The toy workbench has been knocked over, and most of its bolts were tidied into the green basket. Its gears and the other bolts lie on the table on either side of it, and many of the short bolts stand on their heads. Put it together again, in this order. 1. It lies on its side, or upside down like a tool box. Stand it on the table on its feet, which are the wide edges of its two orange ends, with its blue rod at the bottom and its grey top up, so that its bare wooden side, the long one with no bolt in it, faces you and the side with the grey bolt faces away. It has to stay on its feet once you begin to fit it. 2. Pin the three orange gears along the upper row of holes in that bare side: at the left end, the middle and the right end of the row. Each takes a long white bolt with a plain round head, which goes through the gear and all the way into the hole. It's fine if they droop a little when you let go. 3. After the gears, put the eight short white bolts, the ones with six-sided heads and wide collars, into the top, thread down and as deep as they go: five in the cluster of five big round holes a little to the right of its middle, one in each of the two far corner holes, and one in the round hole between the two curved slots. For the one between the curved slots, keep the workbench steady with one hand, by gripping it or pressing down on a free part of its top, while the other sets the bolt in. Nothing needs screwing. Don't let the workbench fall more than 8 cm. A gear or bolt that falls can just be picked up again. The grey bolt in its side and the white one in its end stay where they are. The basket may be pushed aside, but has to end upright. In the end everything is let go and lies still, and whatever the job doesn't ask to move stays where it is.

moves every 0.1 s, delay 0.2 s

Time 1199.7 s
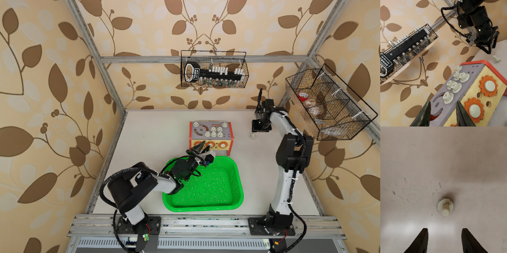C551 R605701402500596528600501499043 L523666358560486579564568464034

R500501498
hold
hold
hold
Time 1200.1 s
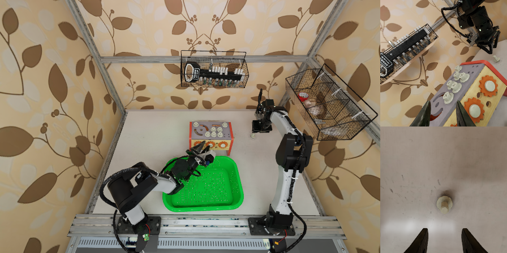C551 R605701401500597526600501498043 L523666358560486579564568464034

R500509504501500500490
R500517506501500500490
R501522508501500500495
R500521506
R500520504
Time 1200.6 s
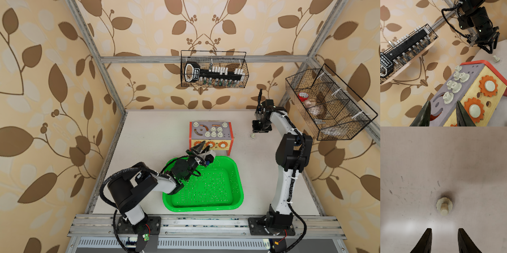C551 R605702402500597526600500498033 L523666358560486579564568464034

R500517504
R500516504
R500517504
R500517503
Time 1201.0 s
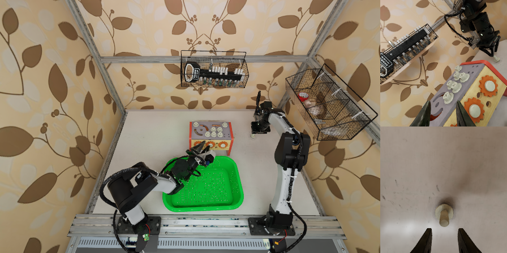C551 R605707404500597526600501498033 L523666358560486579564568464034

R500517502
R500516502
R500514501
R500511501
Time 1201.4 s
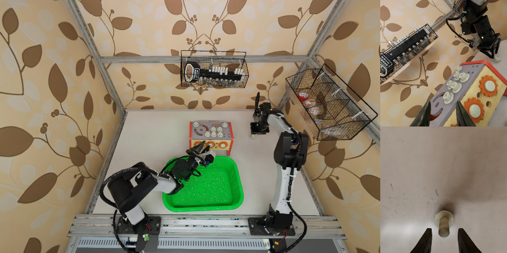C551 R606710405500596526600500498033 L523666358560486579564568464034

R500509500
R500508499
R500507499
R500507498
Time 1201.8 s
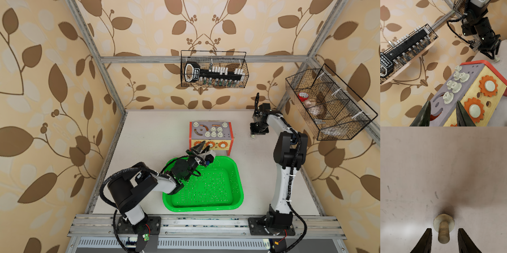C551 R606711405500596527600500498033 L523666358560486579564568464034

R500506498
R500504499
hold
hold
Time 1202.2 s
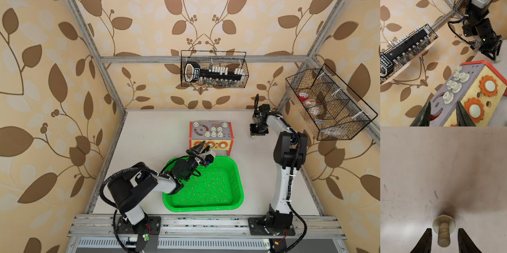C551 R606713405500597526600501498033 L523666358560486579564568464034

hold
hold
hold
R500500499500500500467 L499498504497502495510
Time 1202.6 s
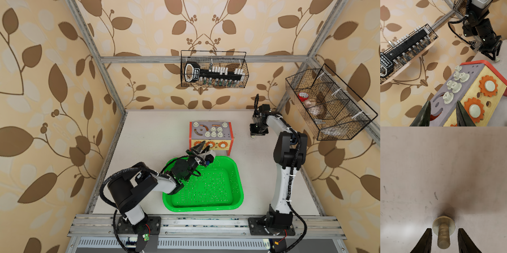C551 R606713405500596527600500498033 L523666358560486579564568464034

R500500500500500500467 L497496507495503490510
R500499500500500500487 L498494509493506486505
R500499499500500500490 L498491509492507484500
R498485497501500501490 L500487507494507484500
